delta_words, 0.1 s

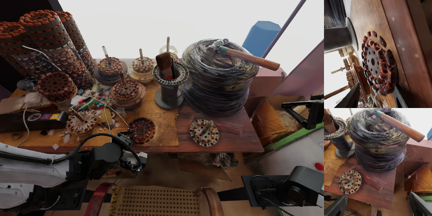R 358 261 206, -20 58 79, 97 0 25, 91. L -122 519 224, 40 48 78, -31 87 -38, 48. Camera 549, 0 81 59, 100 -1 0

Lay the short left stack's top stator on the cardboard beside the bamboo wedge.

R right 0 open 1 L right 1 up 11 near 11 tipnear 8 open 3
